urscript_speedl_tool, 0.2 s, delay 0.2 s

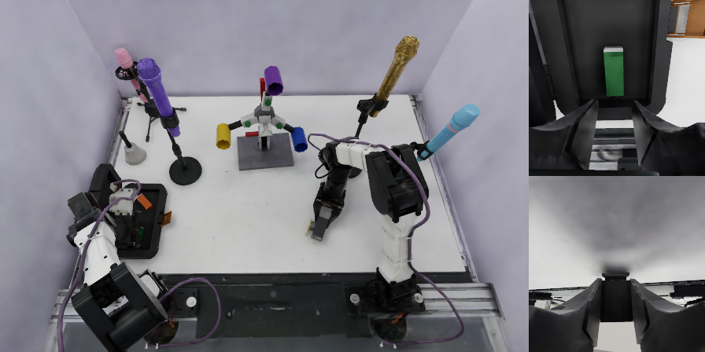R 167 928 390, -17 90 -40, 93 1 -37, 32. L -395 886 317, 1 91 42, 100 0 -1, 41. Camera 948, -1 86 51, 100 1 0

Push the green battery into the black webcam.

speedl(in_tool([0.000, 0.000, 0.000, 0.00, 0.00, 0.00]), a=5) # right
rq_move(253) # right
speedl(in_tool([0.003, 0.001, 0.033, -0.01, 0.02, -0.02]), a=5) # left
rq_move(138) # left
